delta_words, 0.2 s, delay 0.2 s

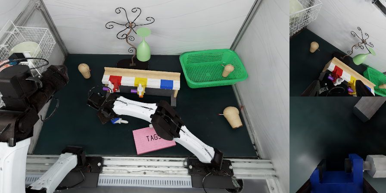R -193 823 410, -20 93 31, 82 -1 57, 66. L -300 440 383, 1 35 94, 81 -55 20, 57. Camera 861, 0 84 54, 100 0 0

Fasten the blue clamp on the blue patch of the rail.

R right 75 up 110 near 34 tipnear 4 cw 4 close 42 L right 0 tipaway 0 close 1
